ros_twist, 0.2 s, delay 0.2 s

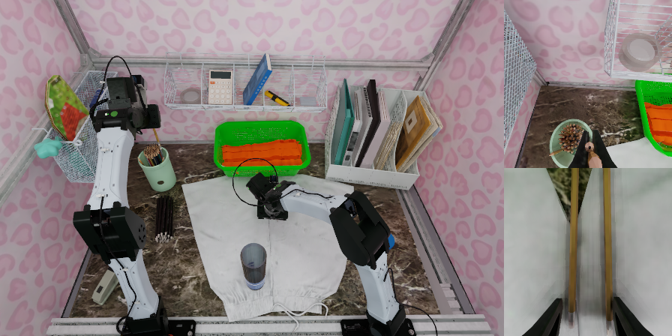R 377 -27 19, 38 -2 -92, -7 -100 -1, 50. L 541 359 331, 80 4 -59, 5 -100 0, 5. Camera -128 40 876, 64 0 -77, 0 -100 -1

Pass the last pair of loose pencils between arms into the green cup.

right_twist: {linear: {x: 0.001, y: 0.002, z: -0.001}, angular: {x: 0.01, y: 0.03, z: 0.00}}
right_gripper: {position: 0.036}
left_twist: {linear: {x: 0.000, y: 0.002, z: -0.002}, angular: {x: 0.00, y: 0.00, z: 0.00}}
left_gripper: {position: 0.000}
